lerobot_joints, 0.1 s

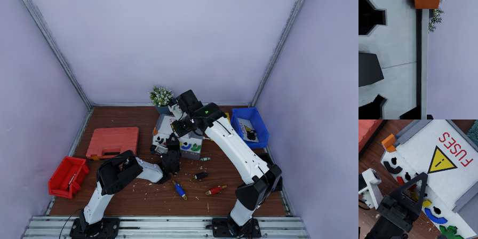R joints 36 97 110 -69 0 0, 329 -64 291, 45 33 -83, 59 -81 0, 32. L joints -56 127 62 66 -59 -90, 394 -27 138, 100 5 1, -1 1 100, 4. Camera -117 -69 877, 64 1 -77, 0 -100 -1
{"right_j1.pos": 36.4, "right_j2.pos": 97.0, "right_j3.pos": 110.3, "right_j4.pos": -69.0, "right_j5.pos": 0.2, "right_j6.pos": 0.0, "right_grip.pos": 35, "left_j1.pos": -56.4, "left_j2.pos": 126.6, "left_j3.pos": 61.8, "left_j4.pos": 65.8, "left_j5.pos": -58.9, "left_j6.pos": -89.7, "left_grip.pos": 4}

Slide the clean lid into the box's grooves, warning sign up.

{"right_j1.pos": 36.4, "right_j2.pos": 97.0, "right_j3.pos": 110.3, "right_j4.pos": -69.0, "right_j5.pos": 0.2, "right_j6.pos": 0.0, "right_grip.pos": 35, "left_j1.pos": -57.2, "left_j2.pos": 127.7, "left_j3.pos": 64.3, "left_j4.pos": 63.1, "left_j5.pos": -67.9, "left_j6.pos": -90.6, "left_grip.pos": 0}
